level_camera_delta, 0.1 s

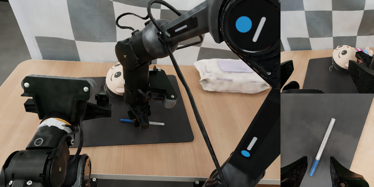R -3 432 357, 1 100 5, 25 5 -97, 39. L -137 314 338, 1 21 98, 100 6 -2, 100. Camera 467, 1 69 72, 100 -1 0

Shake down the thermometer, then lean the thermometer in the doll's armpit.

R499512501501500501499
